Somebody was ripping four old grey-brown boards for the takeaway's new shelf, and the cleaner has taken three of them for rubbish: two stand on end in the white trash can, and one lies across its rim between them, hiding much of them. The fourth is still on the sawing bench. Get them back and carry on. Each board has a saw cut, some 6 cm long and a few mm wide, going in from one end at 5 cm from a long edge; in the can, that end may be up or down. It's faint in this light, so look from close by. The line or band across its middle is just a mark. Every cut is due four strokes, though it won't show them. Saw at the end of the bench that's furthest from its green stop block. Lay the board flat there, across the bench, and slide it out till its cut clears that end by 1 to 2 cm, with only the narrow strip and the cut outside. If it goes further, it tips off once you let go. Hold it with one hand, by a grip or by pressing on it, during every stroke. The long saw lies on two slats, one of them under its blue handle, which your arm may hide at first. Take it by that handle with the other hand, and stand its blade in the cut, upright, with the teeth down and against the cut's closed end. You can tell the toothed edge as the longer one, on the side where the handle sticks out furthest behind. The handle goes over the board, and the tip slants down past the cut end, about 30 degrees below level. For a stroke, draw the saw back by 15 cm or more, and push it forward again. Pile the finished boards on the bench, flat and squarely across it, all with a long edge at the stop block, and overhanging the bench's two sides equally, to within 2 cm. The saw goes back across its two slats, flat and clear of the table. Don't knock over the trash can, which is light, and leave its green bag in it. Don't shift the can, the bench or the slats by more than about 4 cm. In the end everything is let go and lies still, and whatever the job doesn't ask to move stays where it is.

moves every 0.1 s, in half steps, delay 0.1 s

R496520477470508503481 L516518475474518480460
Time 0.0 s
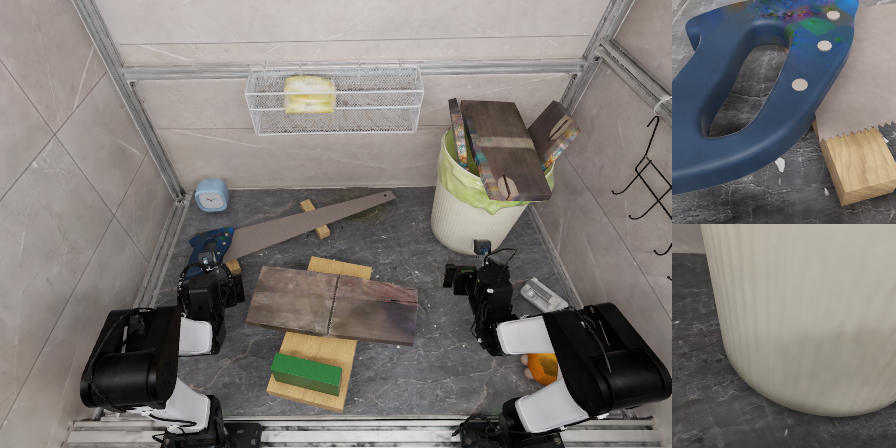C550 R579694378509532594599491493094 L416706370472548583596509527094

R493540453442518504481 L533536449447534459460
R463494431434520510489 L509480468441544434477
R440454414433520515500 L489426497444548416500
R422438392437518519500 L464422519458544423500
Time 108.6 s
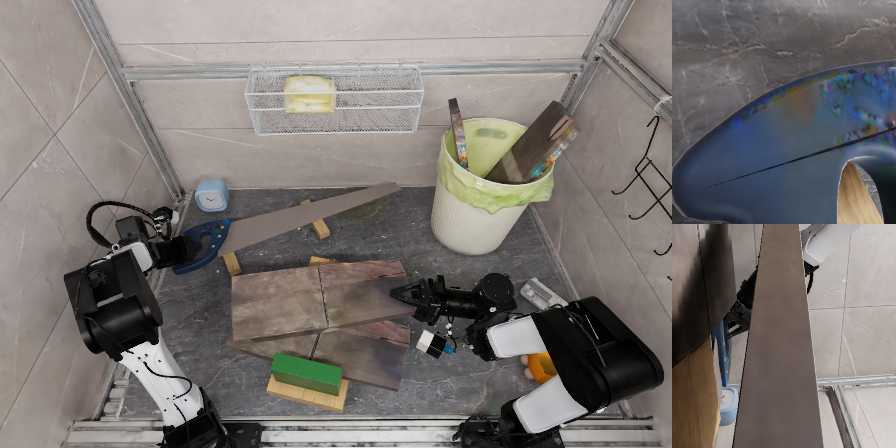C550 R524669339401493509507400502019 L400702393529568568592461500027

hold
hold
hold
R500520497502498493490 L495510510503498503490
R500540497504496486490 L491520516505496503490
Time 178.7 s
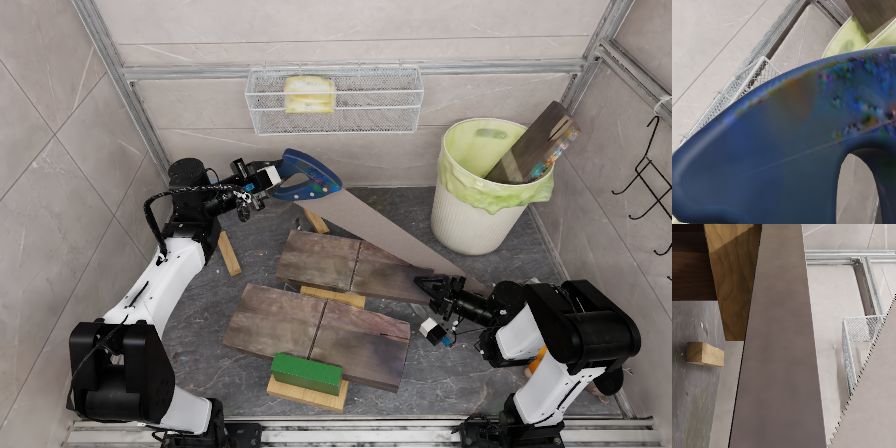C550 R541683356412500548500400499019 L472623385583496556540574446027

L497510497
L497510497
L499510499
L499508499
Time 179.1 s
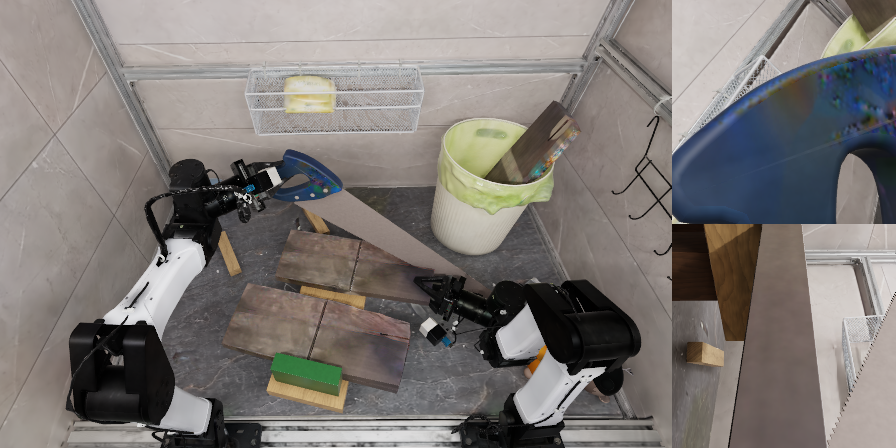C550 R541683356412500548500400499019 L472624385583496556540574446027

L500504500
hold
hold
hold
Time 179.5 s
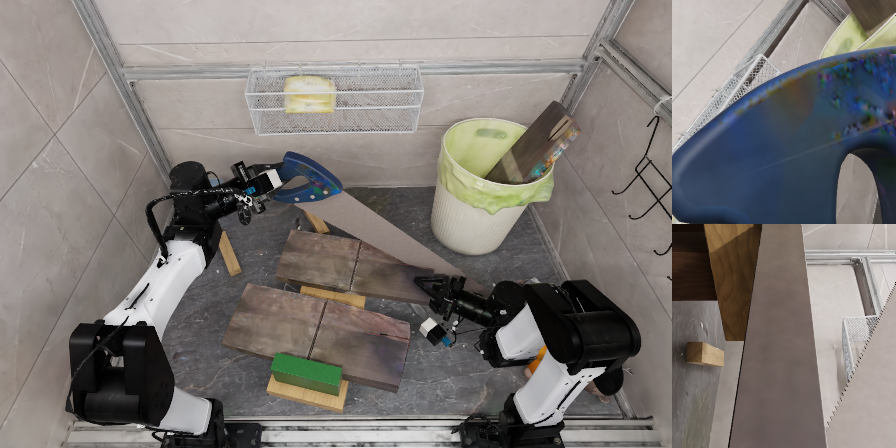C550 R541683356412500548500400499019 L472624385583496556540574446027

L482494500499506501490
L463486498496510501490
L423460504493512501490
L390438512491512502490
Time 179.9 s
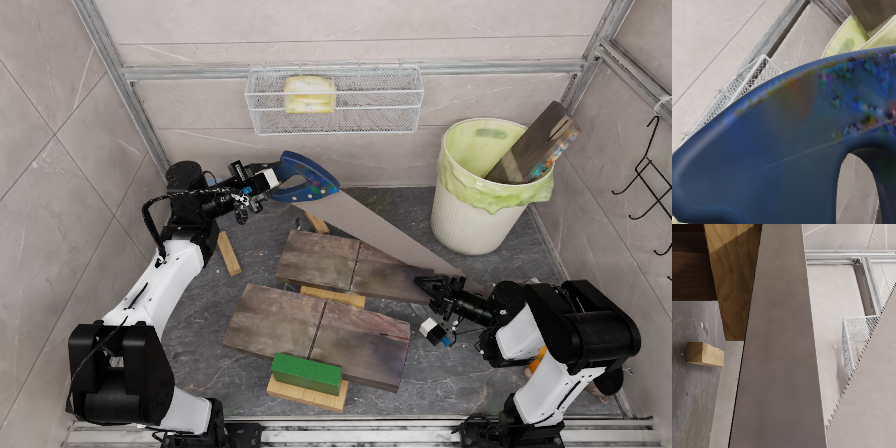C550 R541683356412500548500400499019 L469622385583496556540575447027

L373428523490512501490
L372436528483512499490
L372446537480508496490
L367448541479504495490
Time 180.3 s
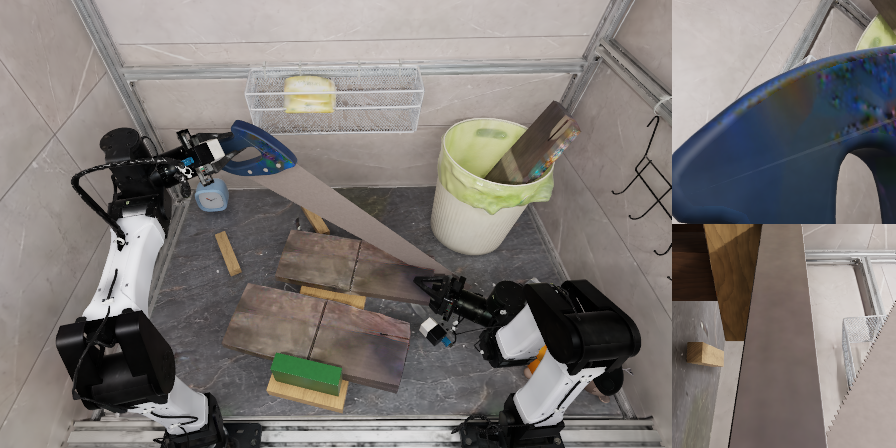C550 R541683356412500548500400499019 L448605388584494554537579451027

L385460539482500495490
L402470537486498496490
L437492532489496497490
L459508529492494497490
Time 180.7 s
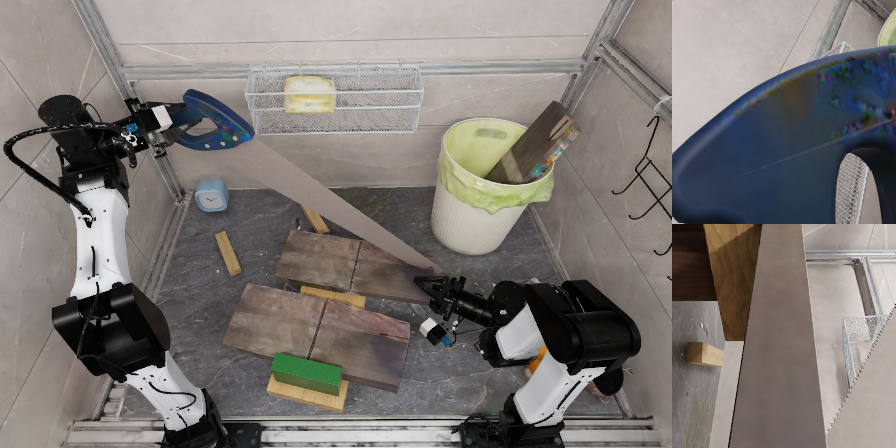C550 R541683356412500548500400499019 L432594391584495554536579451027

L493532525495492497490
L514546522497488497490
L554570516497486497490
L592576504501486499490
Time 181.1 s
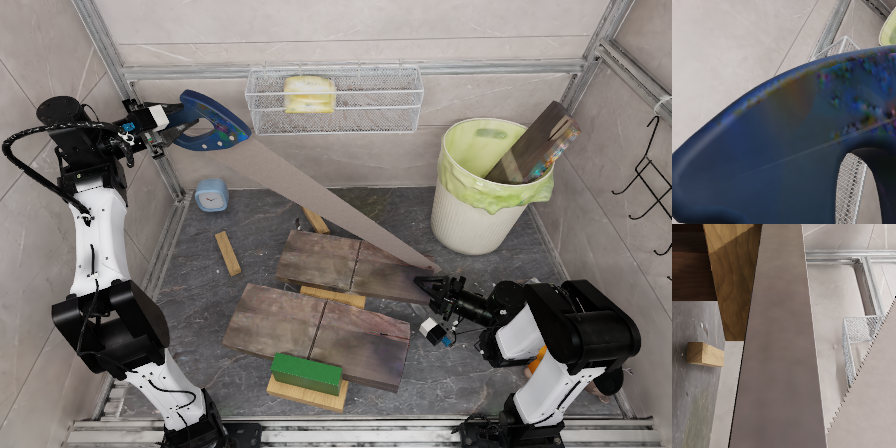C550 R541683356412500548500400499019 L432598393583495555538577449027

L617572492508486500490
L618568488508486500490
L612572491504486499490
L611580495499486496490
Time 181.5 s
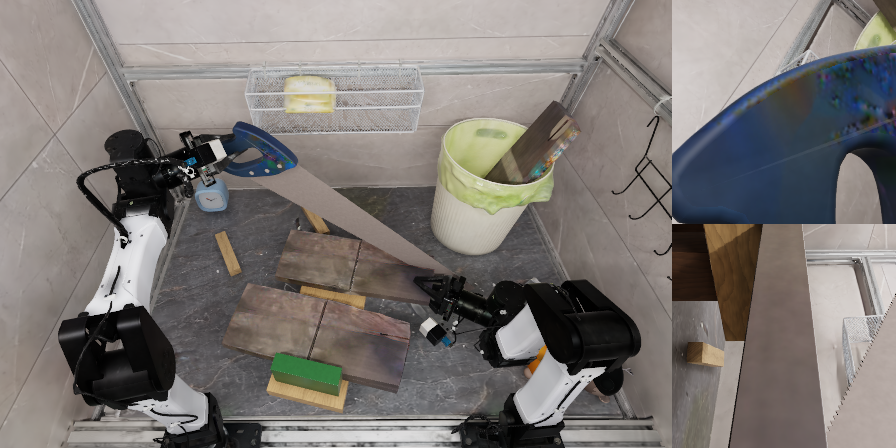C550 R541683356412500548500400499019 L454611388584494554538578450027

L592574498495488497490
L575564497492492497490
L540538499492496500490
L517524498492500500490
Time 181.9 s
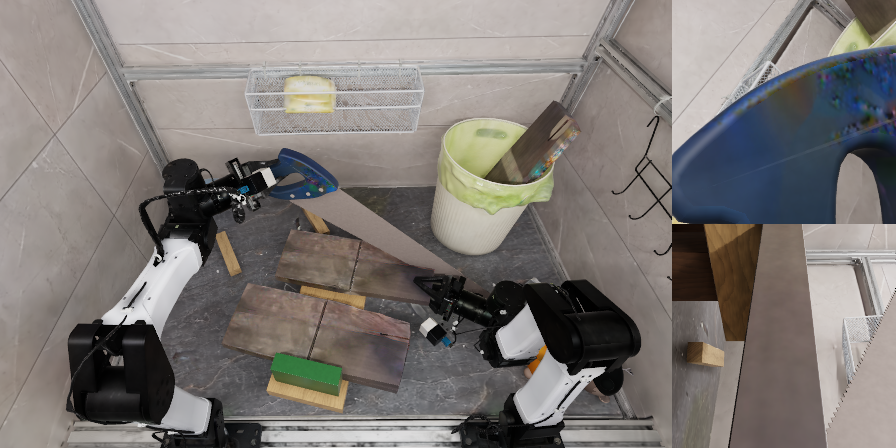C550 R541683356412500548500400499019 L471623385583495555539576448027

L484502501490504501490
L462492502487508501490
L422466508487510501490
L389442514487512501490
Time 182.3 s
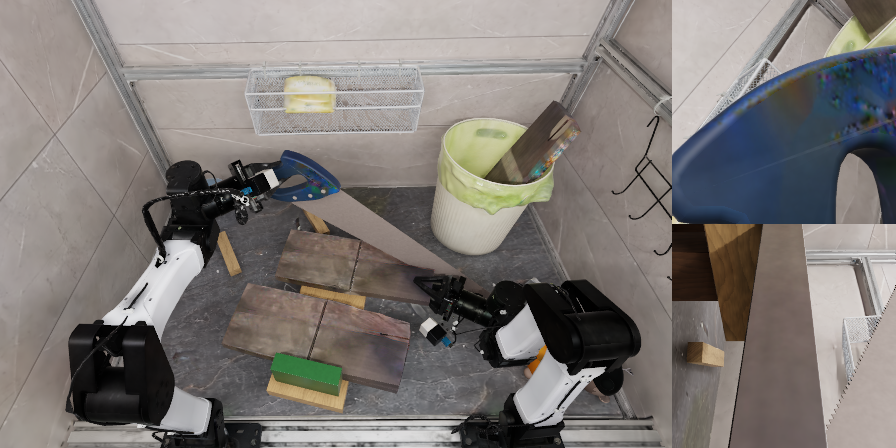C550 R541683356412500548500400499019 L469622385583495556540576448027

L373432523486512499490
L372440528482510498490
L371446535479508497490
L367446541478504496490
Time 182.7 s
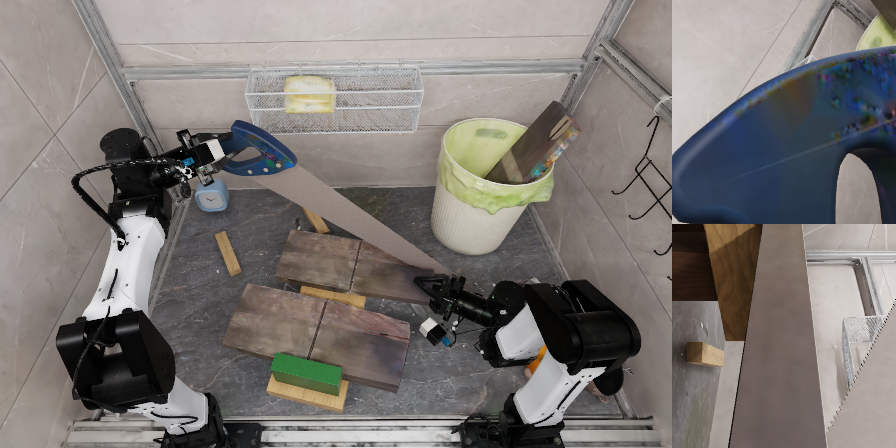C550 R540683356412500548500400499019 L448606387584494554537579451027

L385458539480502496490
L402474537485498495490
L437500532488496495490
L460512530492494497490
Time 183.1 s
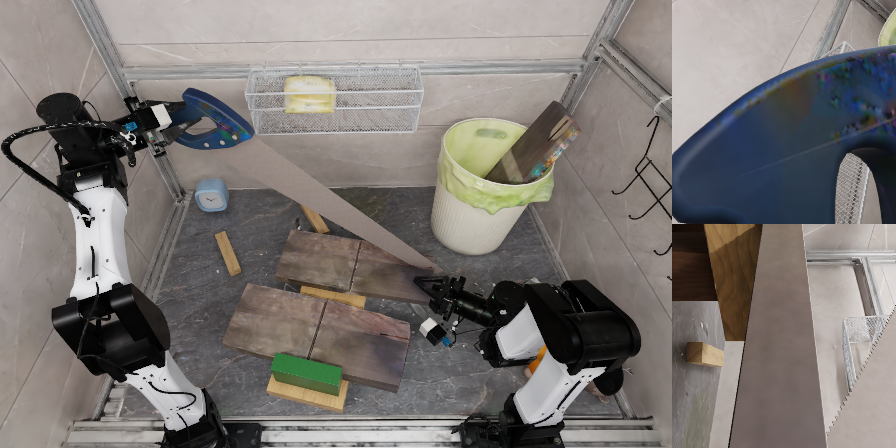C550 R540683356412500548500400499019 L431594392584495555536579451027

L494530524496492498490
L517540519499490499490
L557568513500488497490
L592576504504486499490
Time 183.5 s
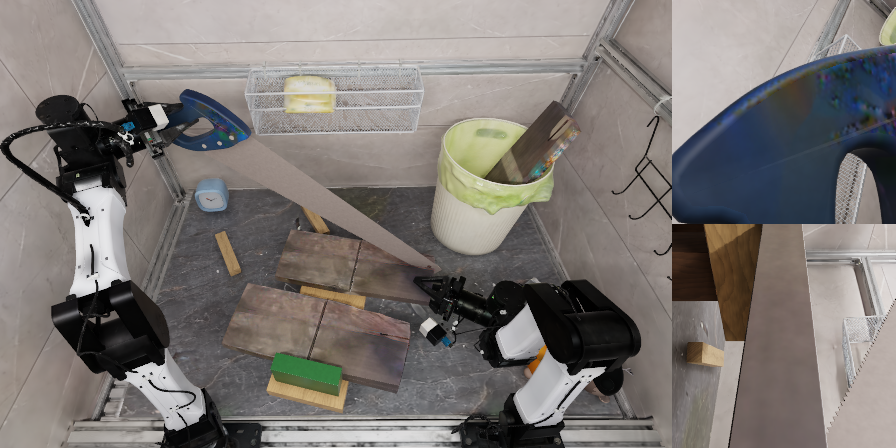C550 R540683356412500548500400499019 L432598392583496556538577449027

L615574494508486500490
L618566488508486500490
L614570489504486499490
L611578495499486496490
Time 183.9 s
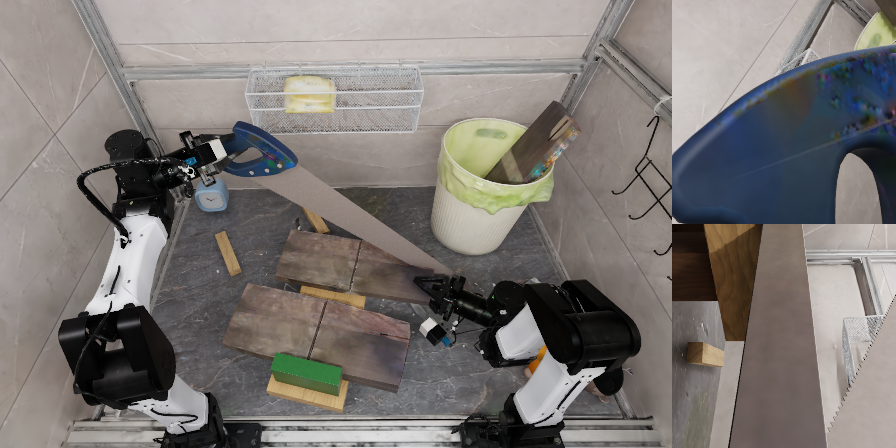C550 R540683356412500548500400499019 L454611388583494555538578450027

L594574497493492495490
L578566494489496497490
L540536499493496498490
L514518501494496500490
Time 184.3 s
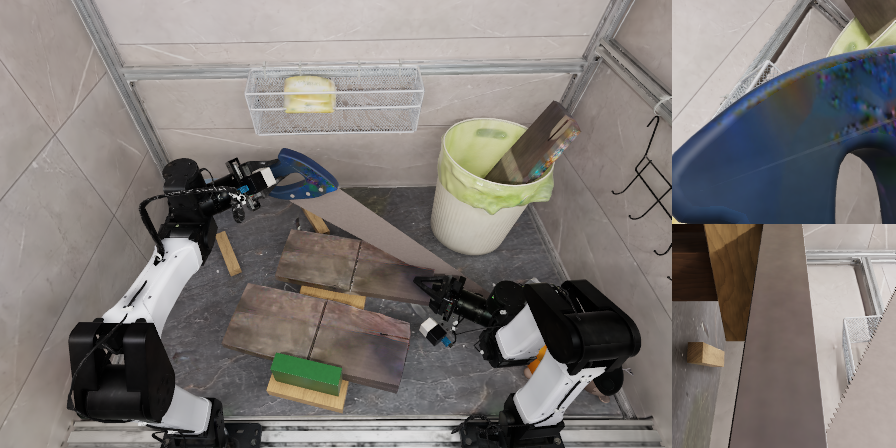C550 R540683356412500548500400499019 L471623385583495555539576448027

L498506504
L496504504
L496504504
L496504504
L496504504
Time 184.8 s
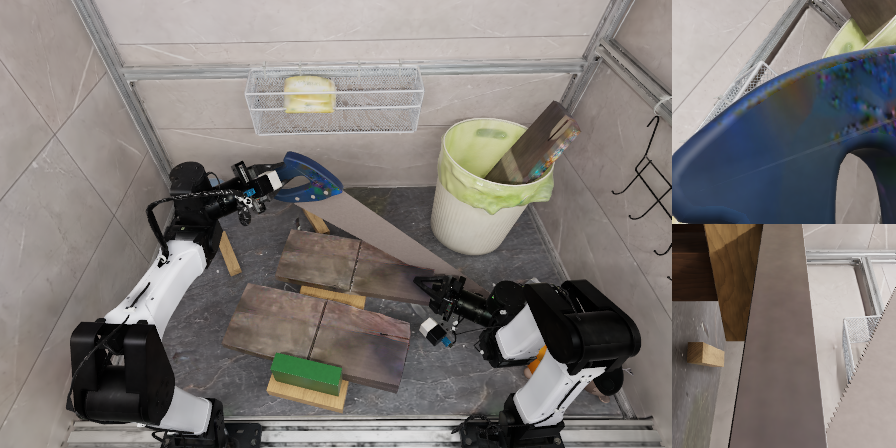C550 R540683356412500548500400499019 L473624385583495555539576448027

L497504503
L498504504
L500504503
hold
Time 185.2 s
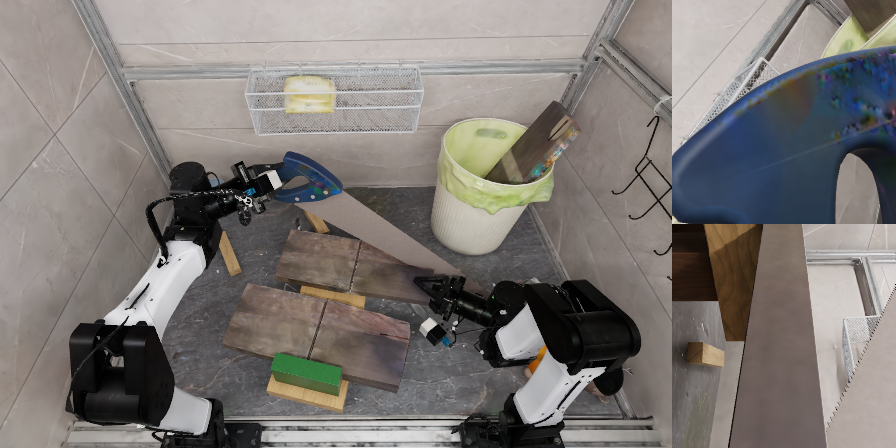C550 R540683356412500548500400499019 L472624385583496556540575447027

hold
L496480501498502491490
L492458500494502484490
L486420499494504473490
L479382497495506464490
